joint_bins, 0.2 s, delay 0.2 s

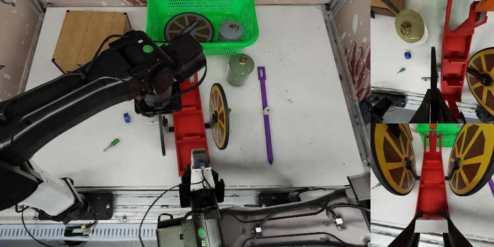R joints 100 94 54 -53 52 96, 90 -28 108, 78 11 -62, 12 -99 -3, 32. L joints -51 100 91 -77 -9 -56, 235 66 172, 16 7 -99, 11 -99 -5, 8. Camera -1 0 700, 34 0 -94, 0 -100 0

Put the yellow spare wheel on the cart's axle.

128 127 127 129 128 128 0 128 128 128 128 129 129 102
